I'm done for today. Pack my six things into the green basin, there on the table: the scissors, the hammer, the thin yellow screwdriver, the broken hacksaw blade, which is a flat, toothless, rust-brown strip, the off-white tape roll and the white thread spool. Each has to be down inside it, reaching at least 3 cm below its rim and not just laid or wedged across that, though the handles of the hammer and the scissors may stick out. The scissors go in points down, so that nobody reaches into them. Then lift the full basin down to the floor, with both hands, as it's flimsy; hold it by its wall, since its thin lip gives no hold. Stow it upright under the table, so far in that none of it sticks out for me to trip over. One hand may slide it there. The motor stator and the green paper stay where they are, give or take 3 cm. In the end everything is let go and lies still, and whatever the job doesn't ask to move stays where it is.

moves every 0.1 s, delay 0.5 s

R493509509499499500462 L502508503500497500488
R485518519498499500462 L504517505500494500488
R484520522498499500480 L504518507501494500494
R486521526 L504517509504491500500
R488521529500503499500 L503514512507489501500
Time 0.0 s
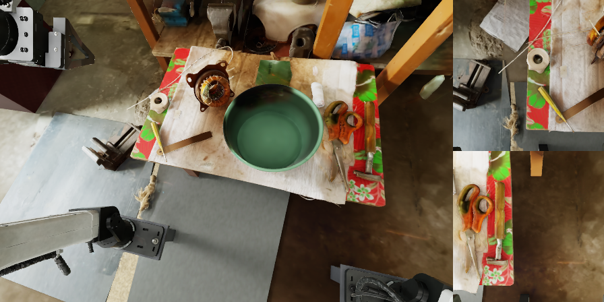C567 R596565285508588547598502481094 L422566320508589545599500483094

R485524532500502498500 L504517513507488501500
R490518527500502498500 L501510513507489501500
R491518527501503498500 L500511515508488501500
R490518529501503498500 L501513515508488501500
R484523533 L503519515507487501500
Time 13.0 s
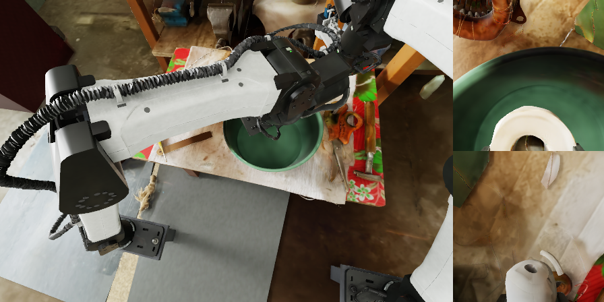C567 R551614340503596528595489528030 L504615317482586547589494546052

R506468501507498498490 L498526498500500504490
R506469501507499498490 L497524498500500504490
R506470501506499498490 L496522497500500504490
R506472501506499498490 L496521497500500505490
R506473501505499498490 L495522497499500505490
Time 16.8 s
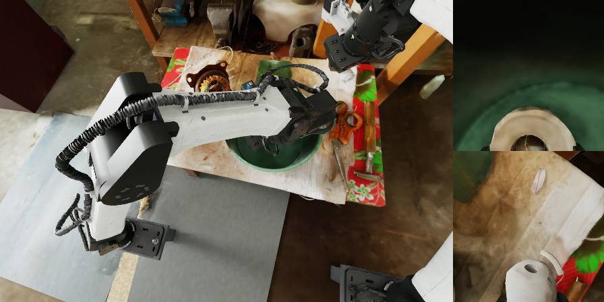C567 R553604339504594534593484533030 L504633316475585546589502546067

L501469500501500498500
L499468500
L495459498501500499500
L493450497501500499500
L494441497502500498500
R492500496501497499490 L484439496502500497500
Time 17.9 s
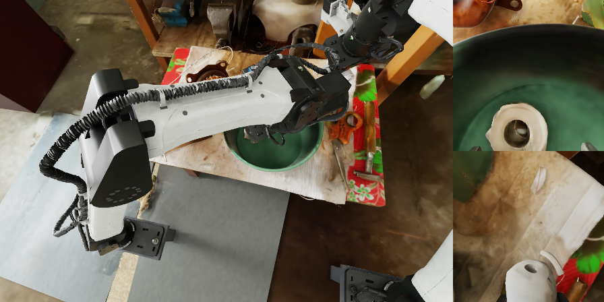C567 R553605339504594533593484533030 L506615317481585549589494546067

R470479484510488496490 L448499494494502501500
R471478485511488496490 L455498495495503498500
R472480485511488496490 L459499494495504496500
R472484484510488496490 L461502495495504495500
R472486485510488496490 L462506495495504495500
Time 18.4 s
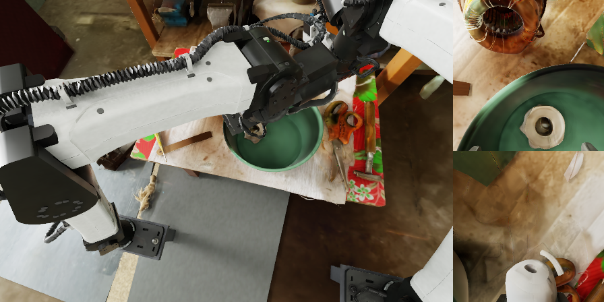C567 R542611332504596529588483543030 L489607315478586547588497547067

R470489483509488496490 L462509495495504495500
R474497484508489497490 L464512496495504495500
R478501488509490498490 L465515496495504495500
R483503492510492498490 L467517496495505495500
R488506498510495499490 L468519496495505495500
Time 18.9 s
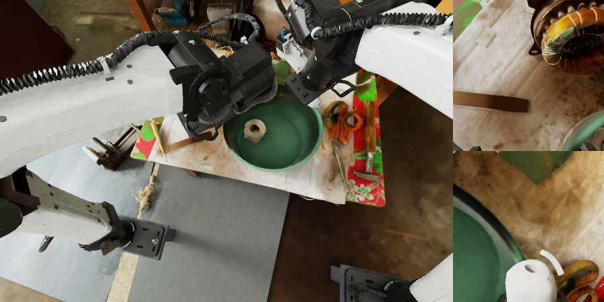C567 R530611325504594535580476555030 L469608312477588542588500547067

R491508502510496501490 L470521497496506495500
R494509505509498501490 L473521497496506494500
R496503506509499501490 L484515498498506494500
R495502507508499501490 L489512500499506494500
R496504505507498501490 L493511501499506494500
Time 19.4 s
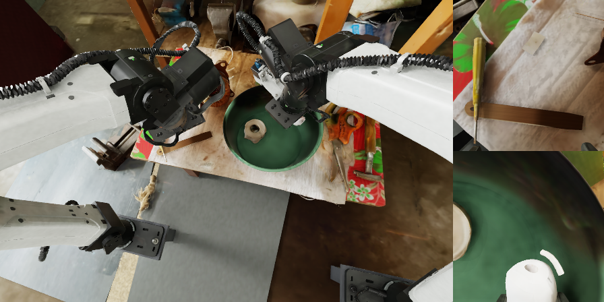C567 R523620318504593536574473562030 L453613310477590536588504548067

R497507503506498500490 L490512500499505495500
R498508502505498500490 L492511500499504495500
R497506503504498500490 L495508500500504495500
R497505503504498499490 L497507501500504495500
R498506502503498499490 L498506500500504495500
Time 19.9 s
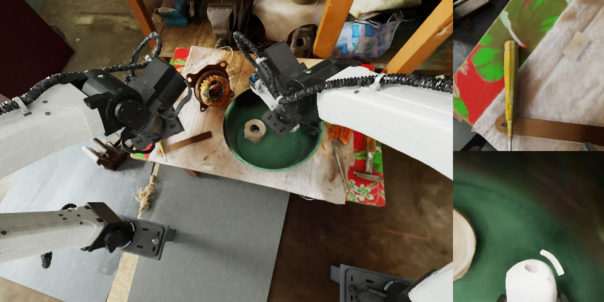C567 R522626319502592540574472561030 L441620309478592532589505546067

R499509500502499498490 L498506500500503495500
R499511499502498498490 L498506500501503495500
R499511499 L498506500501503495500
R499508499502498498490 L500504500501503495500
R499505500502499498490 L503503501501503495500
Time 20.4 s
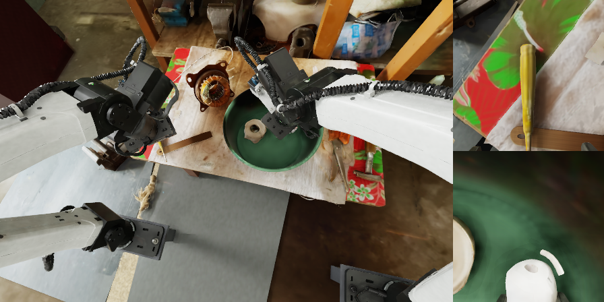C567 R522628320501591542574471561030 L437623308478593531589506545067

R499503500502499498490 L505502501501502494500
R499502499502499498490 L505502501501502495500
R499502499502498498490 L505502500501502495500
R499502499502498498490 L505502500501502495500
R500502499 L504501500501501496500
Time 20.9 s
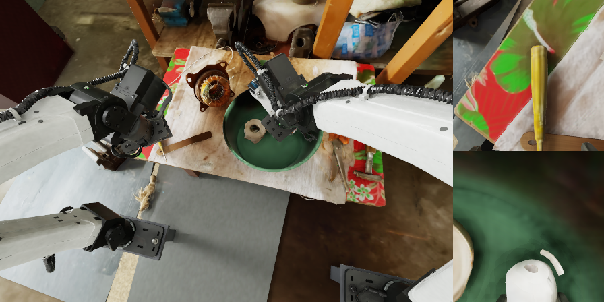C567 R522630320501591542574471561030 L435624308479593530590506544067

L503500501501501497500
L502500501
hold
hold
hold
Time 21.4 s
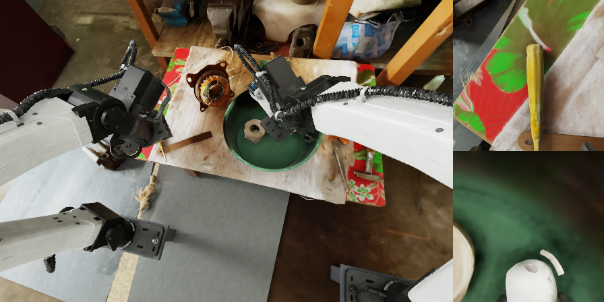C567 R521631319502591542573470561030 L436624308482593531590503543067

hold
hold
hold
hold
hold
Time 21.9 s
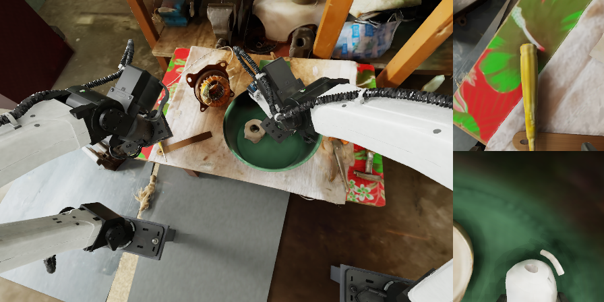C567 R522631320502590543572469561030 L436624308484594531591501542067

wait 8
R499499500500500500516 L500500500500500500475
R499499500500500500516 L500500500500500500475
R500499500500500500514 L500500500500500500487
hold
hold
hold
R500484500500505500500 L499502500
R500469499500510500500 L499503501
R500463500500511500500 L499503501
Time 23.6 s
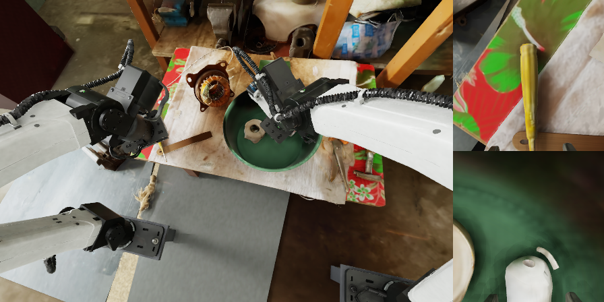C567 R522631320502590543572469562045 L436624308484594531591501542043

R503455500501515501500 L501503503
R509453496500517500500 L501504504
R513449493499520499500 L501504504
R511461493499516499500 L501504504
R521465488496517499500 L501505504
R531469483493519499500 L501507504
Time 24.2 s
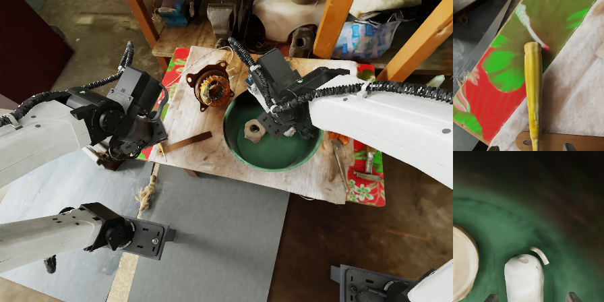C567 R520624321504590544576469557045 L436625308484594531590502543043

R532470485493519499500 L501507503
R540474485493519501500 L501508504
R549481483491519502500 L501509504
R554486480489519503500 L501510504
R552493478488518505500 L501512504
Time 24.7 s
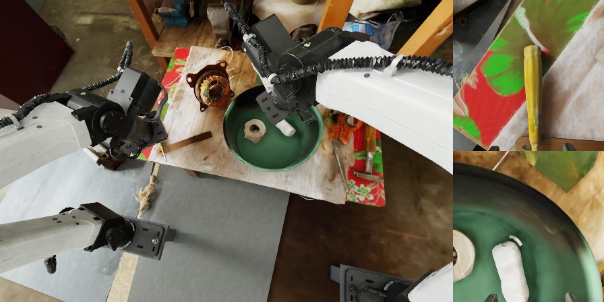C567 R522610319511591541585470543045 L435626309484593532590501543043

R547501476488517506500 L501512504
R545507474487516507500 L501512504
R531508477489512506500 L502509504
R529511478489512507500 L502509504
R530514478489513508500 L502510505
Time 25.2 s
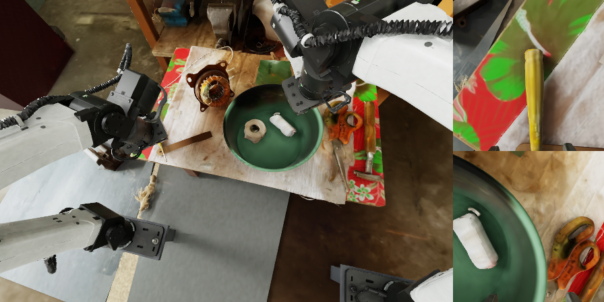C567 R540603317518594531594474524045 L434628309484593532590501543043

R536518476489515510500 L501512504
R528513481491513508500 L502511503
R524515483493512509500 L503510504
R522518485493512510500 L503511504
R524523484493513510500 L502512504
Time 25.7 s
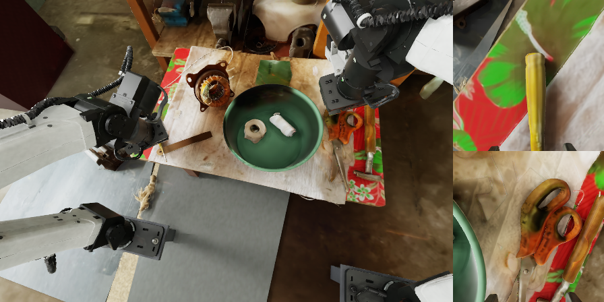C567 R553606312517597519597480513045 L434630310484593533590501543043

R522517490495512509500 L502511503
R516515493497511509500 L503509503
R511513494498509509500 L503509503
R512514493497509508500 L503509503
R511512494497508507500 L503509502
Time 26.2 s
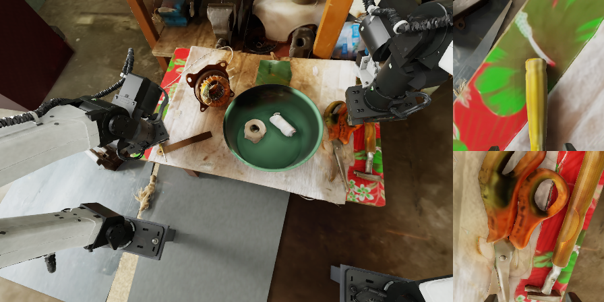C567 R568615305512599504599488497045 L433633311483593532590501543043

R508510495498507507500 L503508502
R505511495497506506500 L503508501
R505511494497505506500 L503508501
R504510494497505506500 L503508501
R505511493496505506500 L503508501
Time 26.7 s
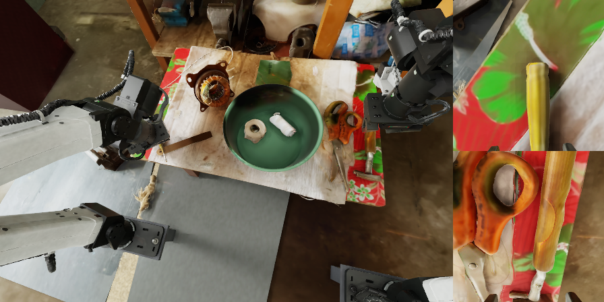C567 R574619303508600501599492488045 L433634312483593533590501543043

R505511494496505506500 L503508501
R503510495497504505500 L503507500
R500510495496503505500 L503507500
R498509495496502505500 L502506500
R498508495496502504500 L503506500
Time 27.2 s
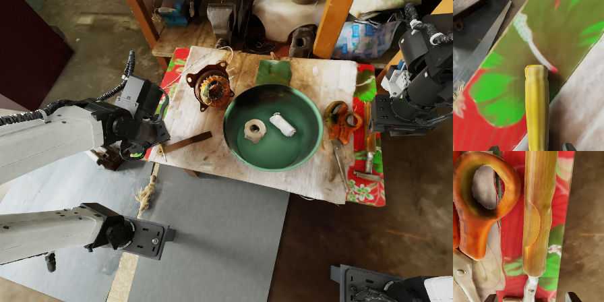C567 R577621303505600501599495484045 L433634312483593533590501543043

R498508495497502504500 L502505500
R499508495496502504500 L502503500
R499508496497502504500
R499506496497501503500
R499505497497500501500
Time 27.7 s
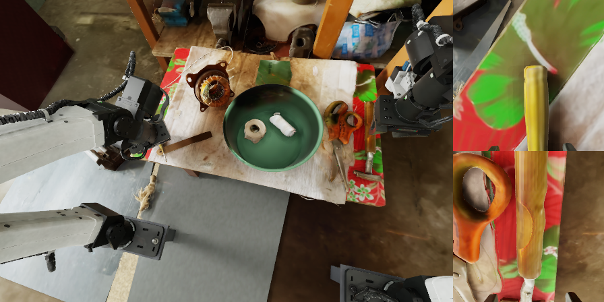C567 R577622303504600501598496482045 L433636312484593532590501543043

R499503497
R499501498
R499500498
R499499498
R500499498
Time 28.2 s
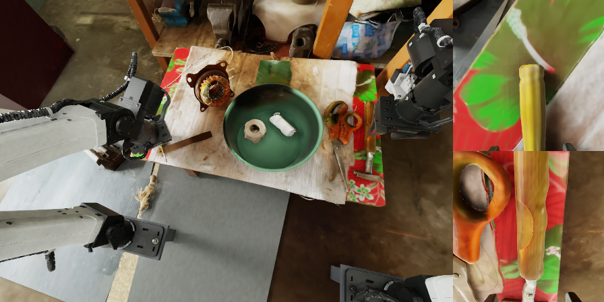C567 R577623302501600499598499480045 L434636312484594532591501542043

R500499498
R500499498
hold
hold
hold
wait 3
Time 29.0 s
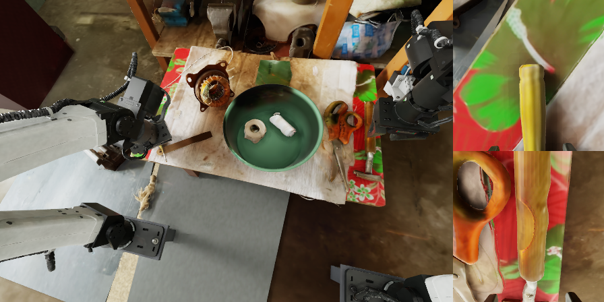C567 R577624302500600498598499480045 L434636312484594532591501542043

L500500500500501500460
L500500500500501500460
L500500500500501500480
L500500500500500500488
L500500500500500500488
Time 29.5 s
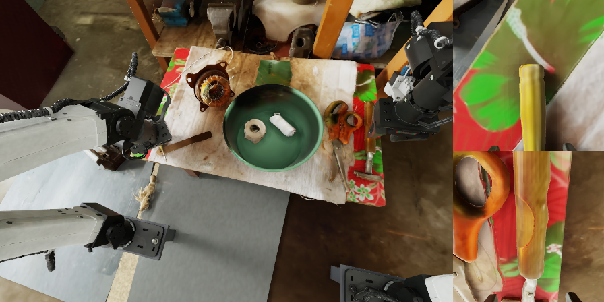C567 R577624301500600497598499480045 L434636312484594532591501542032

L500500500500500500488
L504484500500506500490
L509469499500512500490
L522457498501519498490
L535449498502524496490
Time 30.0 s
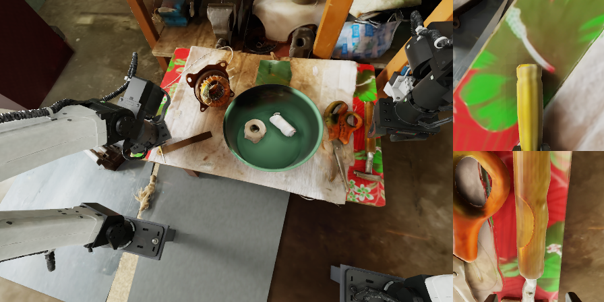C567 R577624301500600497598499480045 L434636312484594532591501542013

L544451494501527496490
L546457488499528497490
L545460486498528497490
L545461486498528497490
L545464487499526496490
L545468487499526496490
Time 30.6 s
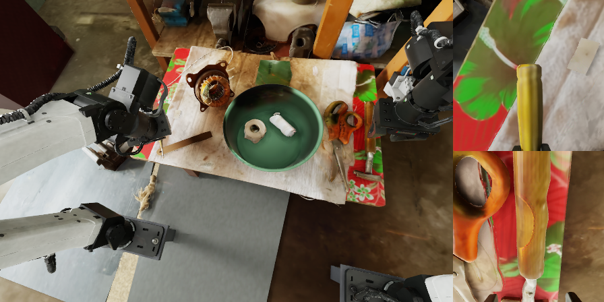C567 R577624301500600497598499480045 L442624314494593537598497522013

L535478488498520497490
L536483489497520498490
L539485489497521498490
L536486490498519498490
L539486490498519497490
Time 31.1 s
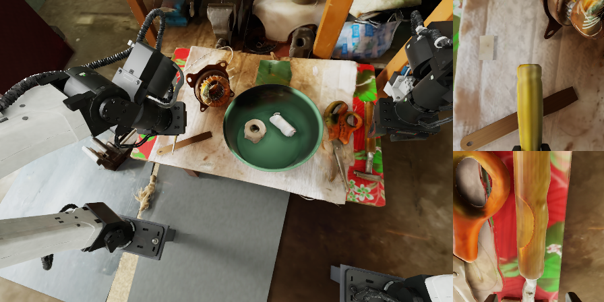C567 R577624301500600498598499480045 L460612311511593536599493488013

L542488490498520497490
L540489491498519497490
L543490490498520496490
L545489490498521495490
L543489492499519495490
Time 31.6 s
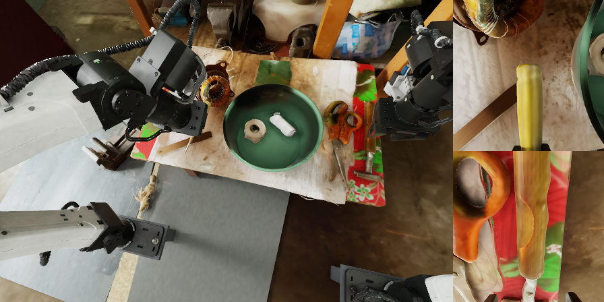C567 R577624302500600498598499480045 L475609308521593530593491463013

L546489491499520495490
L548489491499521495490
L545488492499519494490
L546492490498522494490
L547495489497524495490
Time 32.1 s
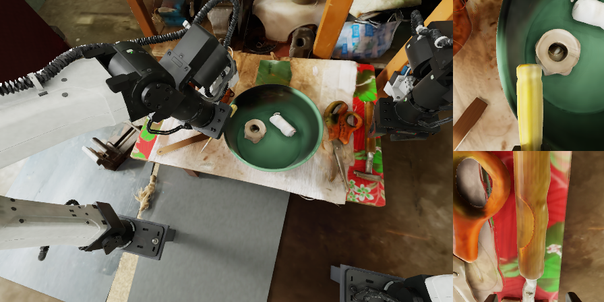C567 R577624302500600498598499480045 L489609306528594521582488443013

L539495491498520495490
L536503489497522495490
L534509487497524496490
L535519490498526495490
L532527490498526495490
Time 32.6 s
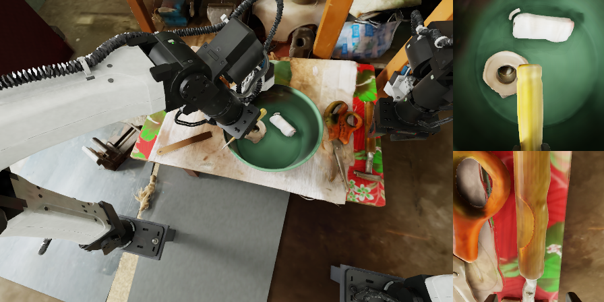C567 R577624302500600498598499480045 L505610304535593512566484426013

L527526491499523495490
L522522494500520494490
L518519495501517494490
L515516495500514494490
L512515495500511495490
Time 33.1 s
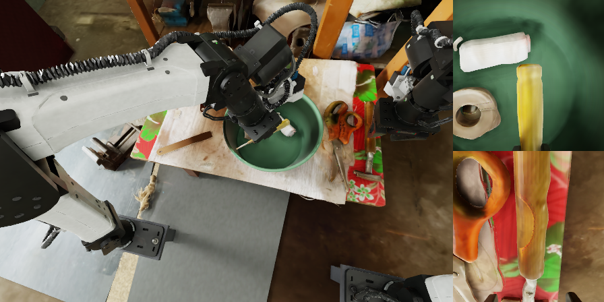C567 R577624302500600498598499480045 L513620302535594498545481413013

L510515495499509496490
L508513495499508496490
L508511495498507496490
L508510494498506497490
L508510494498506497490
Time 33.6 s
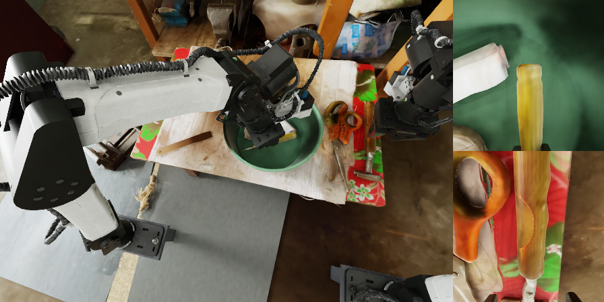C567 R577624302500600498598499480045 L516627302537593493531481407013

L507510495498506497490
L506508495498505497490
L506505495497504497490
L506503495497503497490
L506502495497502498490
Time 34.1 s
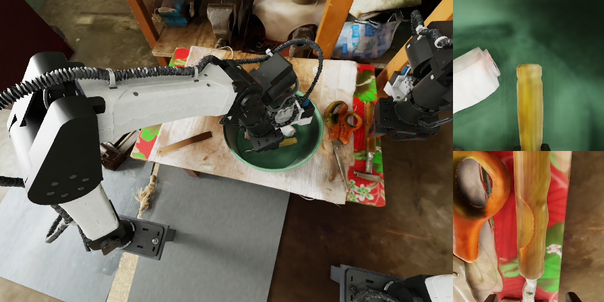C567 R577624302500600498598499480045 L517631301537593491524482405013

L506502496497502498490
L505501496498501498490
L505500497498501498490
L505498498
L504498498
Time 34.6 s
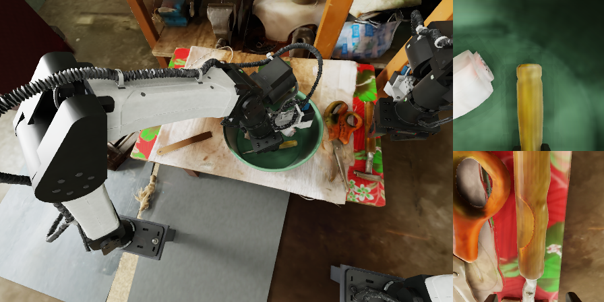C567 R577624302500600498598499480045 L517633301537592490521481404013

L503499499
L502499501
L501499501
L501498501
L501498501
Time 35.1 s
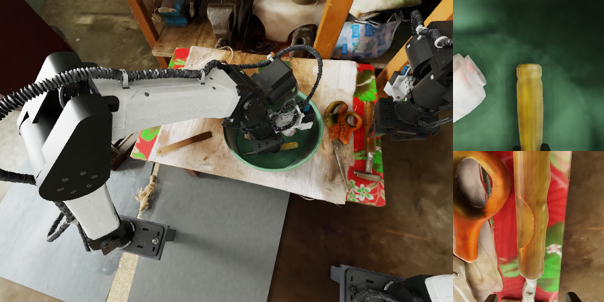C567 R577624302500600498598499480045 L518634300538592488520479404013

L501498501
L501498501
L501498501
L501498502
L501498502
L501498501
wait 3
L499500500500500500516
L499500500500500500516
L499500500500500500513
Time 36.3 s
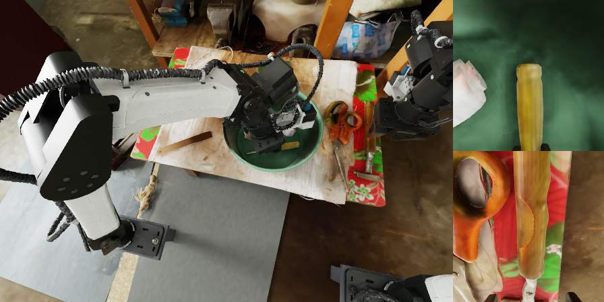C567 R577624302500600498598499480045 L518633300539591488520479404013

hold
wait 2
L499483499
L499465499
L493444500
L486429498
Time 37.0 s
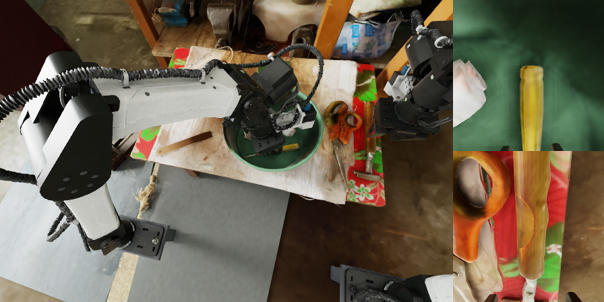C567 R577624302500600498598499480045 L518633300539591488520479404027

L463430496500499506500
L443437497501498510500
L432461497500497513500
L430481497500497515500
L433494497501498516500
L446502494500500514500
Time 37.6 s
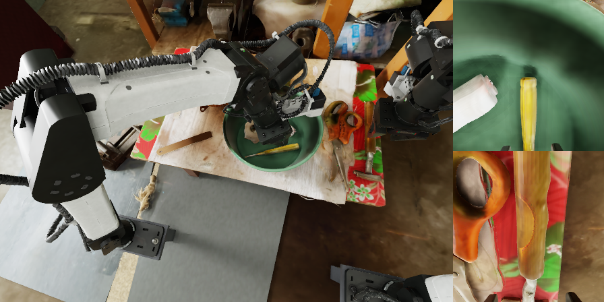C567 R577624302500600498598499480045 L520617302541590490519480404027

L447505494500500514500
L446506495501500513500
L439506496501500514500
L449503496502500511500
L451505496502500511500
